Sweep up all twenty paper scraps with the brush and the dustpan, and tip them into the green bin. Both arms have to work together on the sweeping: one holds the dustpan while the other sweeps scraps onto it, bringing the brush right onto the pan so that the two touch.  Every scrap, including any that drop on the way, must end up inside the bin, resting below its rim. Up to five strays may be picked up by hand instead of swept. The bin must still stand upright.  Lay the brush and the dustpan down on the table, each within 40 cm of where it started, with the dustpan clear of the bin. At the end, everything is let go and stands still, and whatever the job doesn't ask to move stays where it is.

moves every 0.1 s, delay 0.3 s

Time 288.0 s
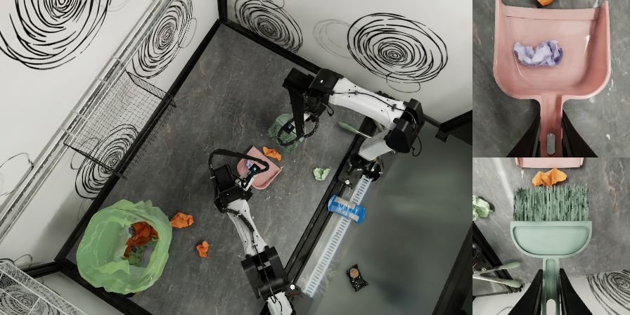C579 R558769342496600501424497565022 L507800281524594525576498435025

R514529511497499496490 L502495507497499505490
R514534513497499496490 L500495506498499505490
R506533508497498501490 L497497503499499503490
R499530503496497504490 L495497502499499503490
R495527499496497506490 L494497502499499503490
R493524498496498506490 L494497502500499503490
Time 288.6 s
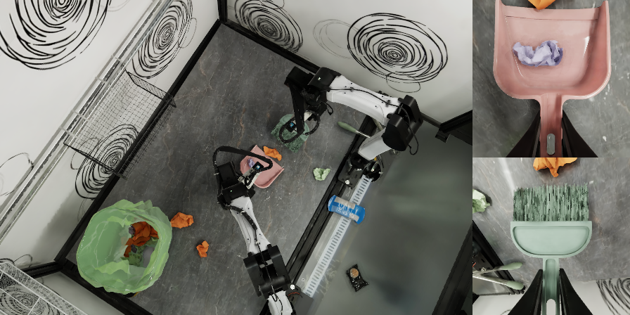C579 R563777345501600497426503567022 L509799282523594523575498434025

R490516495498499505490 L494497502500499503490
R487508492499499504490 L494497503500499503490
R482502488500499503490 L494497503500499503490
R479500482 L494497503500499503490
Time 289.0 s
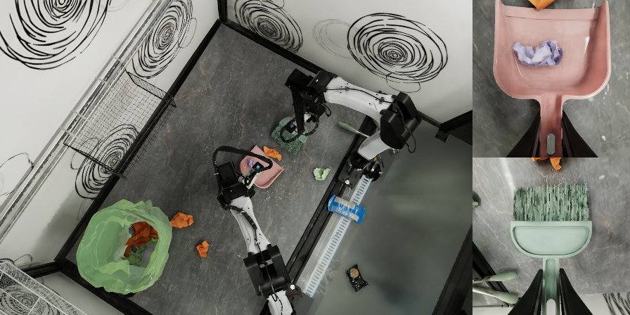C579 R563785345499600493425504566022 L509799282523595523575497434025

R477499479500501502490 L494497502500499503490
R476497480501502502490 L494497503500499503490
R477496481501503502490 L495498502500499503490
R478495482501504501490 L495498503500499503490
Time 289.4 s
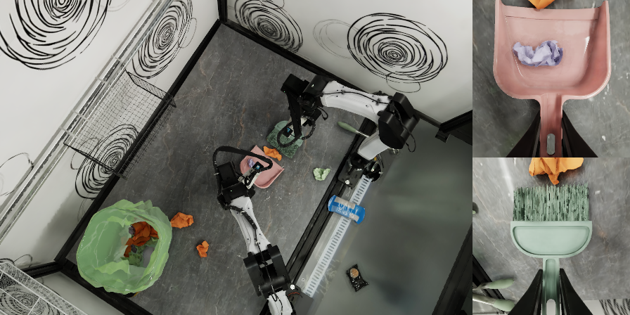C579 R559787341497600493423502564022 L509799282523595523575497434025

R479494482501504501490 L495498502500499503490
R480494482501503500490 L495498502500499503490
R481496483502503500490 L495498502500499503490
R482497485503503499490 L495498502500499503490
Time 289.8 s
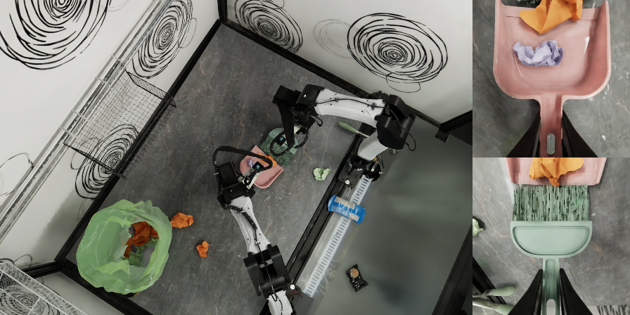C579 R553786334497600493423502564022 L509799282523595523575497434025

R483498485504503499490 L495498502500499503490
R482499485504503499490 L495498502500499503490
R492489495504503501490 L496498502
R501479507504502503490 L497498502501500501490
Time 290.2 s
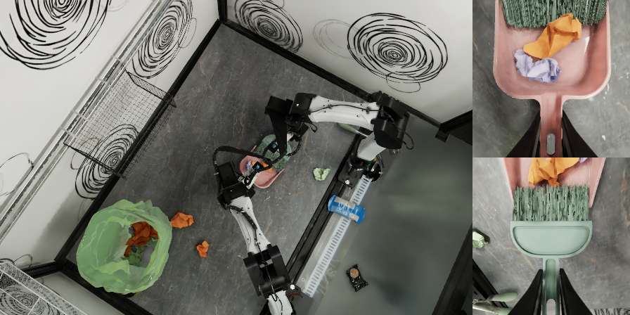C579 R547786328497600493423502564022 L509799282523595523575498434025

R511471517504502502490 L498499502502500500490
R516465521503501502490 L499499502503500499490
R518463523504500501490 L500499502504500498490
R522466523504498500490 L501499502504501498490
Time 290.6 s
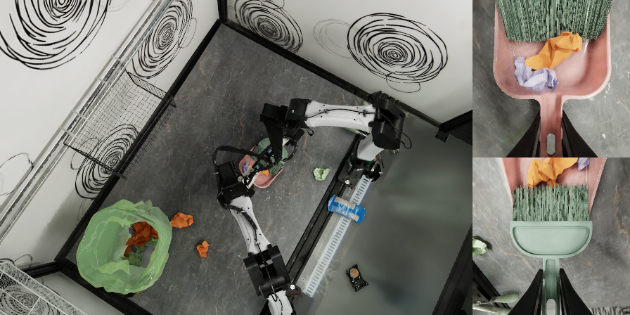C579 R544784325497600495424501565022 L509799282522595522576498435025

R525470522505497498490 L502498500504501497490
R525473521505497497490 L502497499504501497490
R519478516505497498490 L502497499504501497490
R516480514505497498490 L502496498503501497490
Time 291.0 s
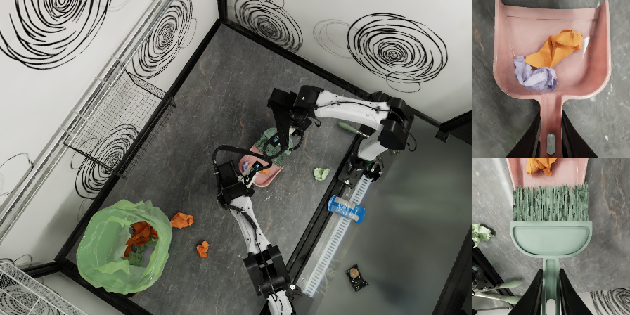C579 R549775332496600497426499567022 L508799283521595524576499435025

R514482512504497499490 L502495499503501497490
R513481513504497499490 L502495499504501497490
R511482511505498500490 L501494499504501497490
R510484509505498500490 L501494499504501497490
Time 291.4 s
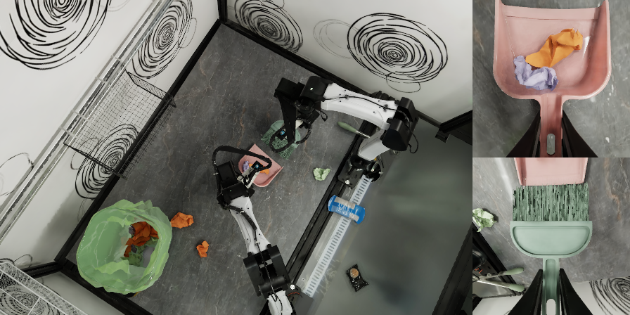C579 R554771337499600499426500567022 L508799283522594525576499435025

R508486506504498501490 L501494499504501498490
R505491505503498500490 L502496497503502498490
R503495504 L502498496501502498490
R501499504502499499490 L501500494
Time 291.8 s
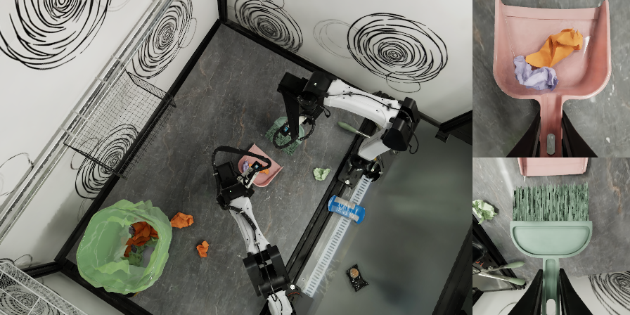C579 R557768340501600501425500566022 L508799283522594525576499435025

R501501503 L501501493499501499490
R501501503 L501501494
R501501503 L501501493
R501501503 L501501494
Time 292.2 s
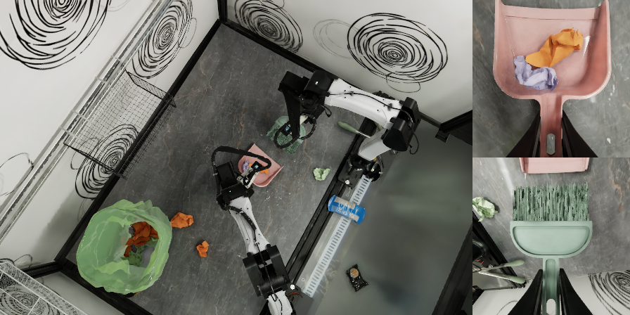C579 R558768340502600501425500566022 L508799283522594525576499435025

R501501503 L501501493
R501501502 L501501494
L501501494
L501501494
L501501493
L501501494
L501501494
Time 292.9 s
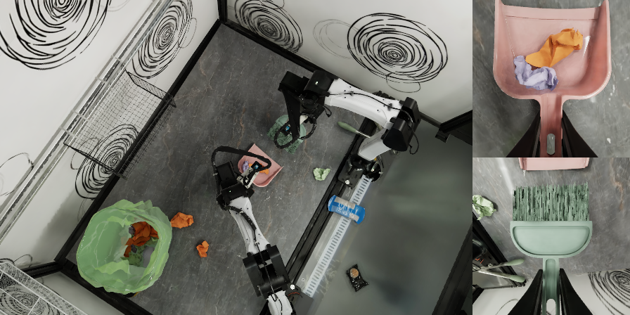C579 R558768341502600502425500566022 L508799283522594525576499435025

L501501494
L501501494
L501501494
L501501494
L501500495
L501499496
L501498498
L500498498
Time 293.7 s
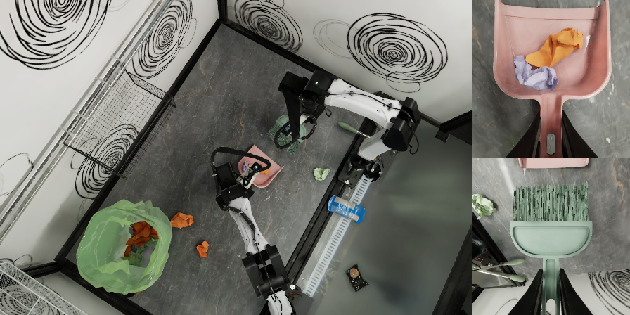C579 R558768341503600502425500566022 L508800282524594525576498435025

L500497499
L500497499
R500500500 L499494500505501497490
L499490500511501494490
